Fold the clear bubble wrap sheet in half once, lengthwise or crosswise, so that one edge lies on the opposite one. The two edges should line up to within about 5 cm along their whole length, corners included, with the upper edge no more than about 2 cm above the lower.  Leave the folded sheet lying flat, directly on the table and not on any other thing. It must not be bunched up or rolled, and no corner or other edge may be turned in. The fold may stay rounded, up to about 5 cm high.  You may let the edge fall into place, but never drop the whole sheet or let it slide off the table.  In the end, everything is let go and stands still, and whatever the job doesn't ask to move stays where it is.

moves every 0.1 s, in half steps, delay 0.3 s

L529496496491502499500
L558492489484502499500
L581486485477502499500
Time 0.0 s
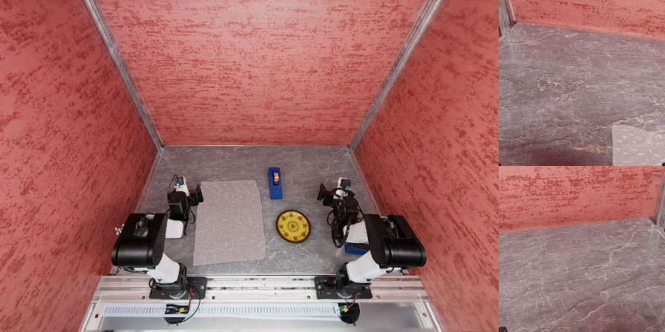C551 R597687373510520597599503489094 L432696374485533593598495517095

L582484486477500499489
L573498482471494500489
L566516475467492502493
L566520470467492502490
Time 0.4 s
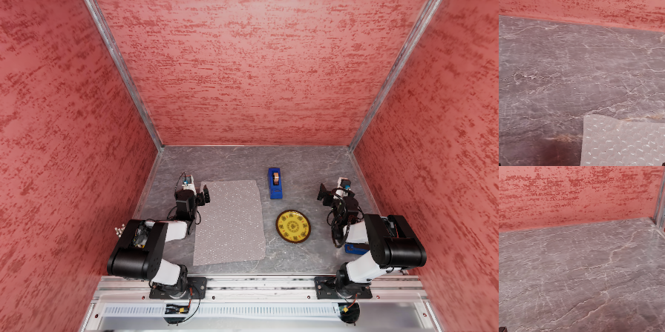C551 R597687373510520597599503489094 L442694373491538592599495512093

L565514472472490502490
L566508475474490502495
L567508476474490502490
L566516475473490504491
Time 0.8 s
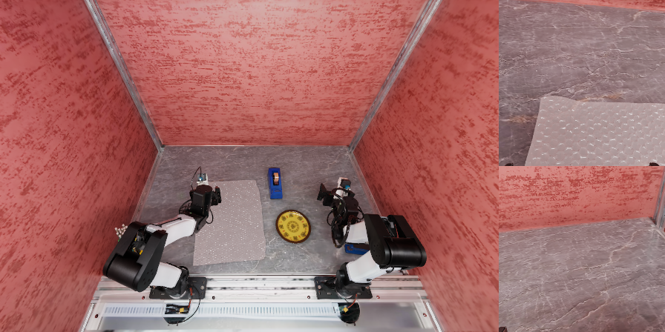C551 R597687373510520597599503489094 L457694371493550587599496510078

L562522473472490505495
L562524473474492506491
L562522473474492506491
L562520473474492506495
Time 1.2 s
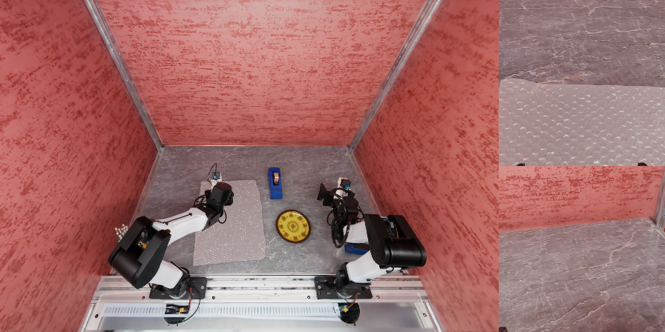C551 R597687373510520597599503489094 L472693368495558581600496509067

L565518472474492506492
L565520472474492506492
L564524471474494506495
L562528470473494508500
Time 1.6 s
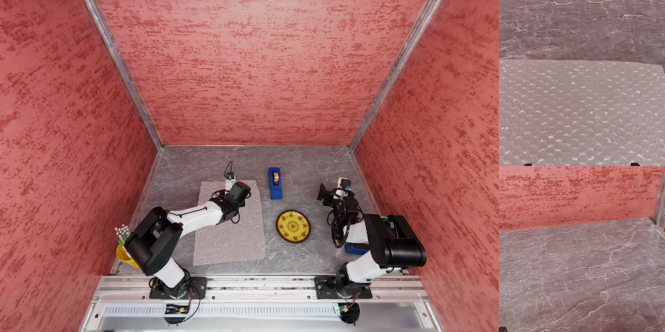C551 R597687373510520597599503489094 L486695366496567574600497508057

L558530469470496508500
L554528471471496507500
L536524472475496507500
L526526472475498507500
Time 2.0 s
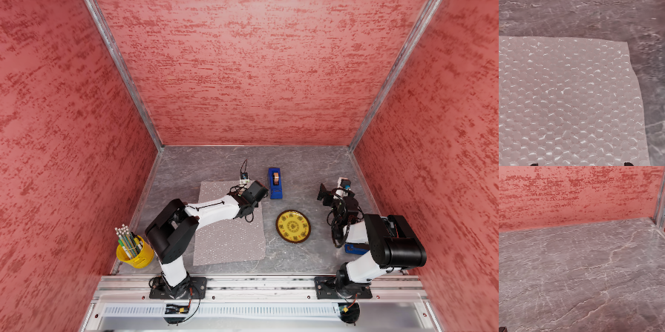C551 R597687373510520597599503489094 L500698363496575566600498509051

L519526472475498507500
L519526476478500507500
L516522477480500508500
L511520476483500508500
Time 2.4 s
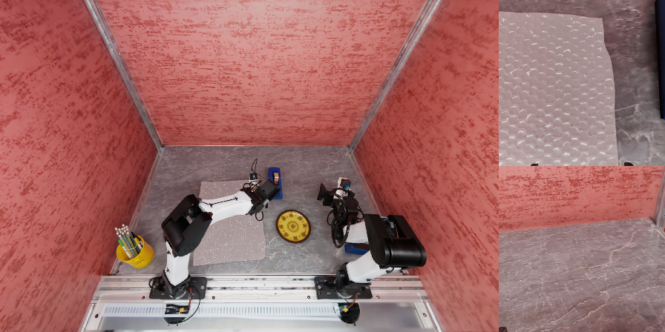C551 R597687373510520597599503489094 L509700362496581559600499509051

L510516478484500506500
L508516481484500506500
L508514481485500507500
L510514482485502507500
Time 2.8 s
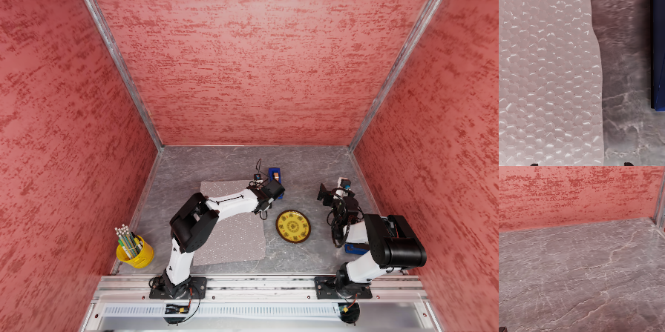C551 R597687373510520597599503489094 L513703361496584553600499509051

L504512481487502508500
L498510482490500508500
L494508484493500507500
L493508485493500507500
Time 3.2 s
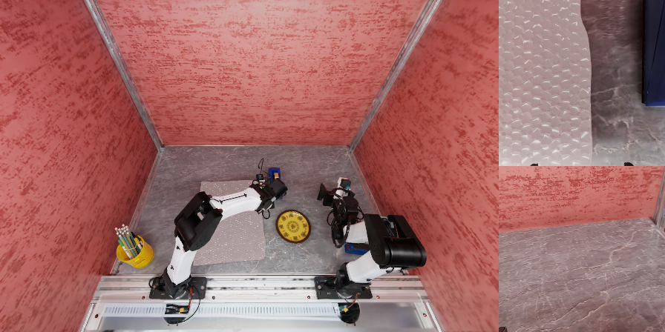C551 R597687373510520597599503489094 L516704360497587550600499509051

L493508488494500508500
L493506488494500508500
L493506488494500508500
L493506488495500507500
L493506488495500507500
L493506488495500507500
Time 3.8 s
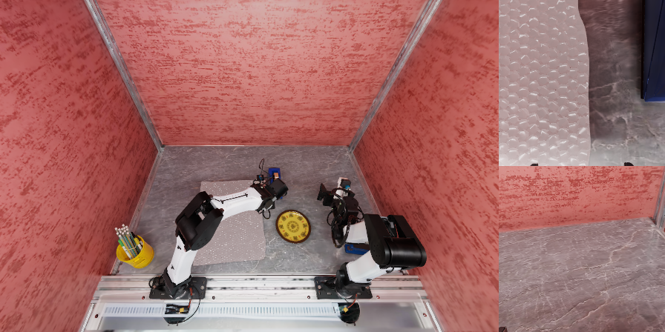C551 R597687373510520597599503489094 L516704359497587548600499508051

L493506488495500507500
L493506488495500507500
L493506488494500508500
L492506487494500508500
L491528496495500507500
L488550504495500507500
L486550503494500508500
L484560499494500508500
L483556500494500508500
L483544500495500507500
L484542501495500507500
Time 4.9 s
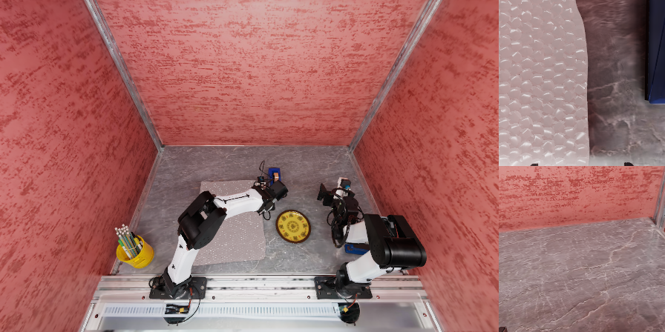C551 R597687373510520597599503489094 L516708360497588548600499508051

L483540500495500507500
L484534499495500507500
L482534498494500508500
L481534496494500508500
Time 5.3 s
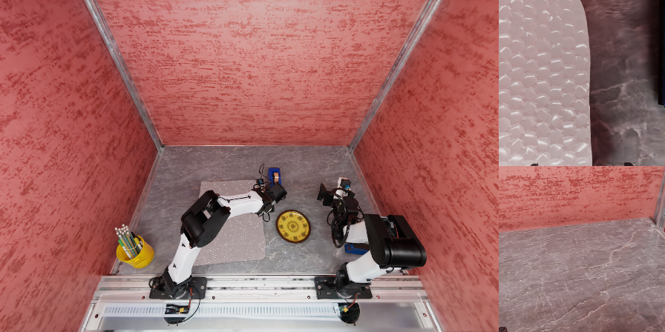C551 R597687373510520597599503489094 L516713360497588548600499508051

L482530495494500508493
L480526494494500508493
L480522494494500508500
L481522492494500508500
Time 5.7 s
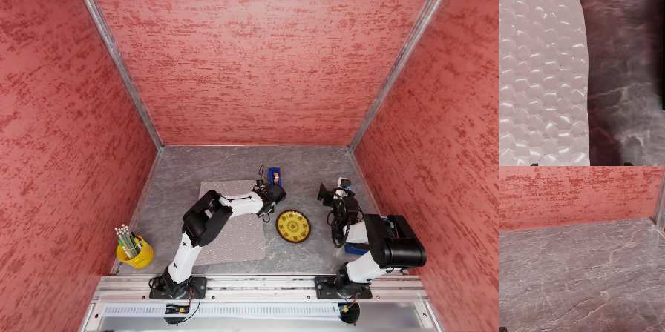C551 R597687373510520597599503489094 L517716361497588548600498508049

L481520492494500508500
L481520492493500510500
L481520492493500510460
L481520492493500510460
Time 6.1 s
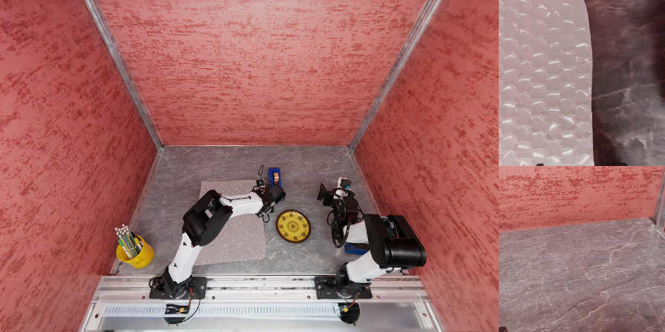C551 R597687373510520597599503489094 L516716361498588548600498508044

L484522491494500508477
L485520490494500508493
L485520490494500508493
L485520490494500508493
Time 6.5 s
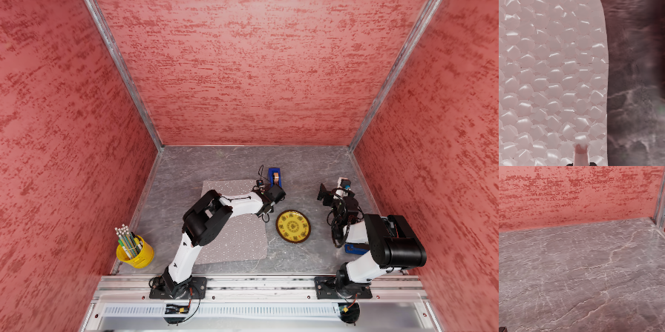C551 R597687373510520597599503489094 L516716361497587548600499509009

L487506494494500508493
L489494498494500508493
L489494498494500508493
L491494499495500507493
L489498498495500507493
L488500497495500507493
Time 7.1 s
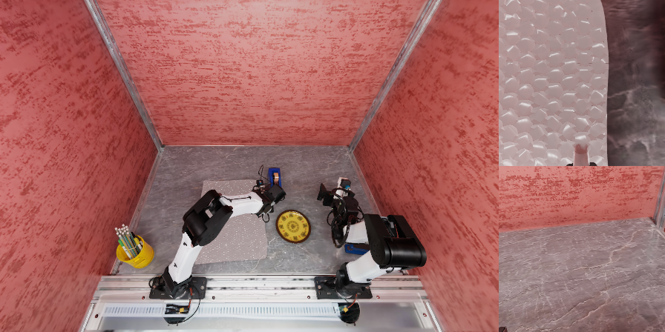C551 R597687373510520597599503489094 L516716361497588548600499509009

L489500498495500507493
L490500500497500505493
L490500500497500505493
L490500500497500505493
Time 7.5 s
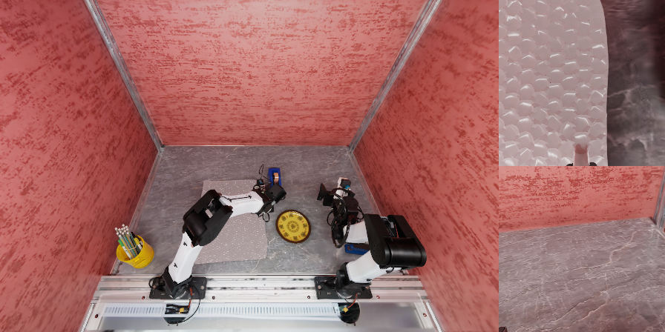C551 R597687373510520597599503489094 L516716361496588548600499508009

L490498500498500506493
L490498500498500506493
L490498500498500506493
L490498500
L490500500498500506493
L490500500498500506493
L492498502
L492498502
L489468502
L487438501
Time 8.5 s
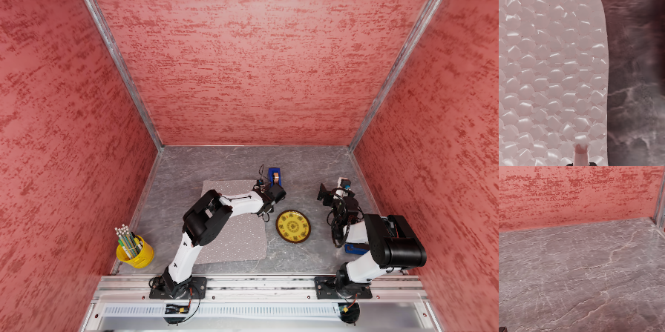C551 R597687373510520597599503489094 L516716361496588547600500508009

L477398501
L468362500
L449336497
L434328494
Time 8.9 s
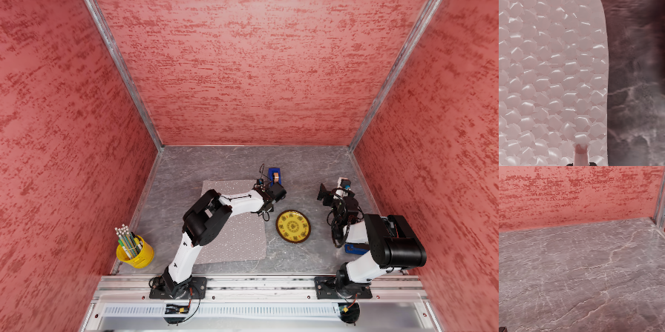C551 R597687373510520597599503489094 L515714361495589546600502508009

L411346485499500497493
L394366481496502495493
L392400477496502488493
L399428474496504481493
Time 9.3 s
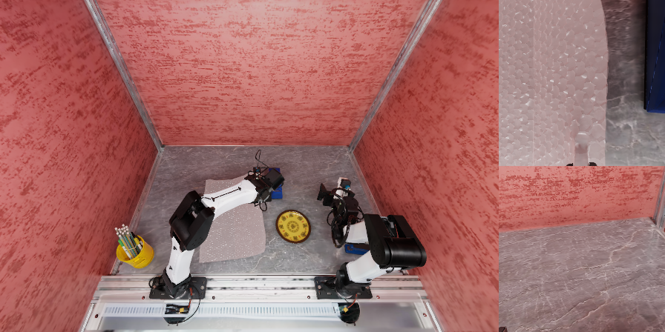C551 R597687373510520597599503489094 L510692363496588548600499509009

L408454471497506476493
L443470478496508481493
L450476485501508474493
L447480488504508469493
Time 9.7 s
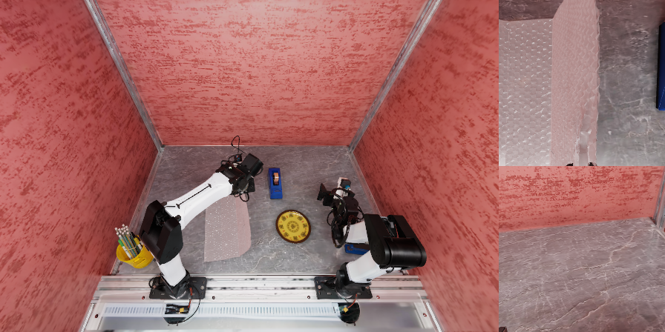C551 R597687373510520597599503489094 L493676362502588548599492511009

L431486484505508465493
L425486490507506461493
L437492493511510459493
L444504493511512459493
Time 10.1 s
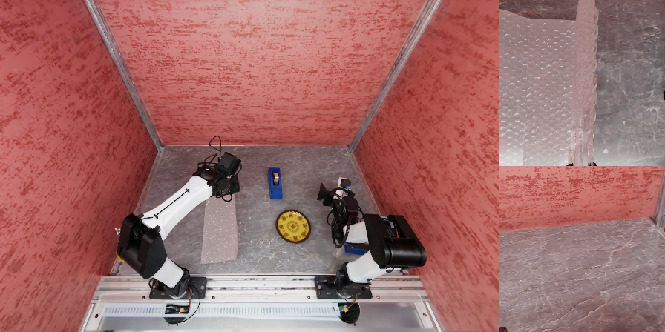C551 R597687373510520597599503489094 L481675359512588545597481512009

L470500494510514468493
L475504497514514469493
L474510499515514467493
L460526494515512464493
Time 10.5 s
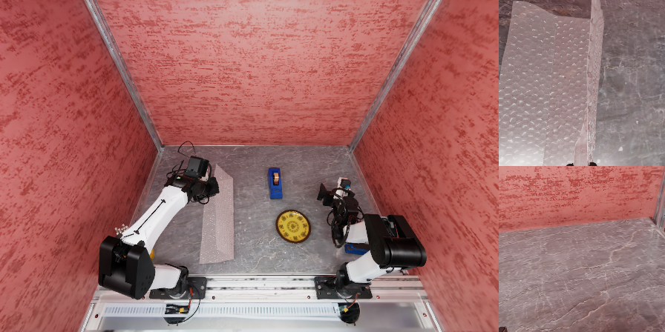C551 R597687373510520597599503489094 L465678358524585546592465517009

L470514498515510471493
L479514503518514474493
L478518504519514472493
L467536502518512471493
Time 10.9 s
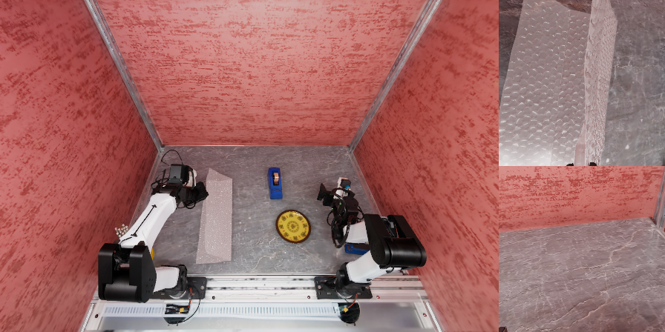C551 R597687373510520597599503489094 L456685356536581547586452518009

L476532500514510476493
L484534501513512477493
L484534506517514478493
L478544504516512477493
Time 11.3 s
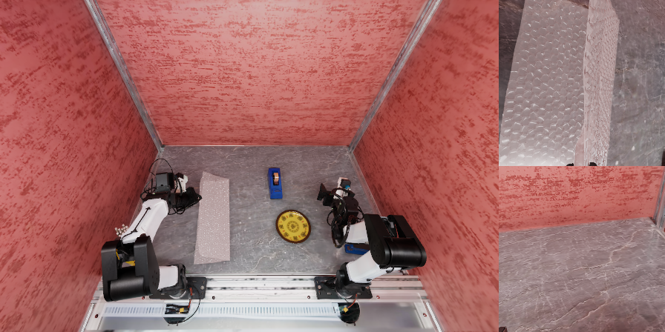C551 R597687373510520597599503489094 L449691356545574549579441516009

L480540501514510480493
L490526500516510484493
L495516504518510488493
L495514504515508489493
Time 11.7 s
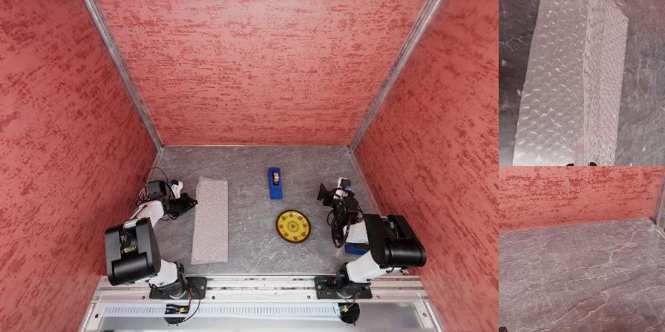C551 R597687373510520597599503489094 L444701355553569549573433516009

L496514502511508491493
L499510502510506492493
L501506498510506492493
L501504498508506491493
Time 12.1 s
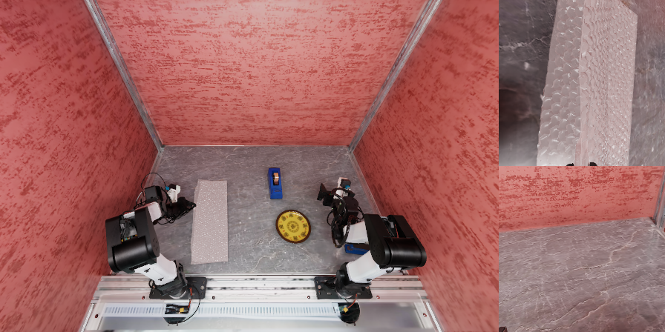C551 R597687373510520597599503489094 L441706355557565551570429513009

L502506497508506491493
L502508497506504492493
L504502498507504493493
L507498497507504493493
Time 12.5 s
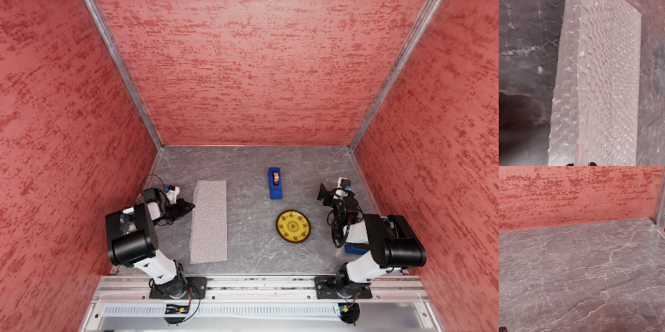C551 R597687373510520597599503489094 L439709356558563551569428511009

L508494496506504495493
L508494496505504493493
L508494496505504493493
L508494496505504493493
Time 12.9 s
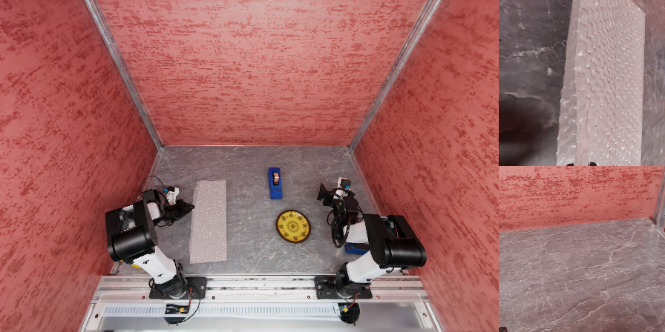C551 R597687373510520597599503489094 L438711356559562552568427510009

L509494497505504493493
L509492497505504493493
L509492497503504495493
L508494496502504494493
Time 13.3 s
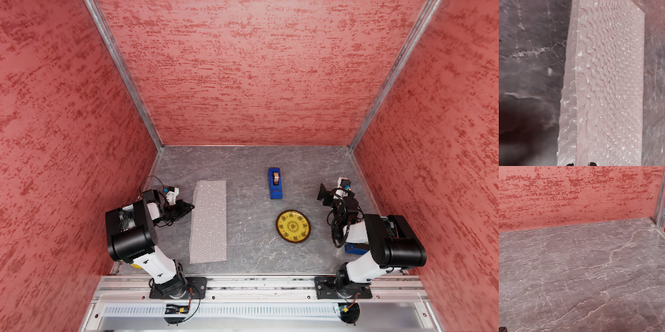C551 R597687373510520597599503489094 L438711356559562552568427509009

L508492496502504494493
L508492496502502494493
L509492497503502492493
L508492496503502492493
L508492496503502492514
L508492496502502494513
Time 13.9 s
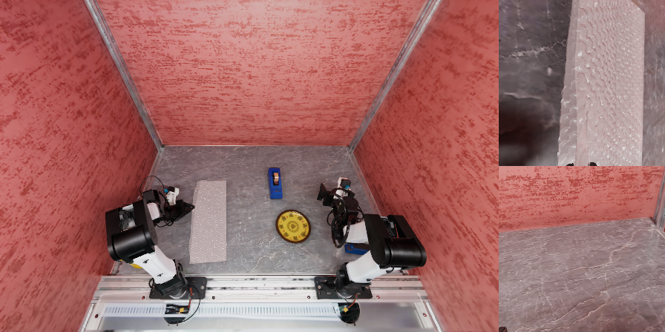C551 R597687373510520597599503489094 L438711356559562552568427509009

L509492497502502494510
L509492497502502494500
L509492497502502494500
L509492497502502494500
L496480495502502501511
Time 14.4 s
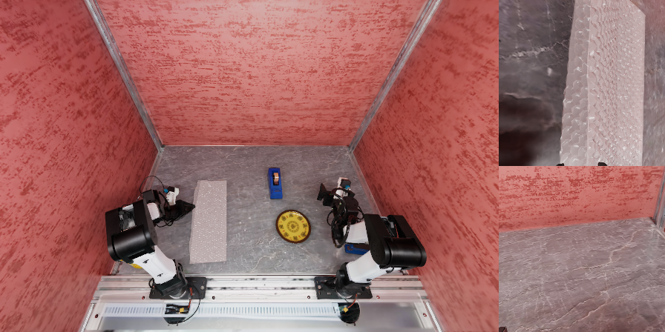C551 R597687373510520597599503489094 L438711356559562552568427509020

L485470494500502510511
L472448495501502520531
L462426498502502528526
L464420500503502531536
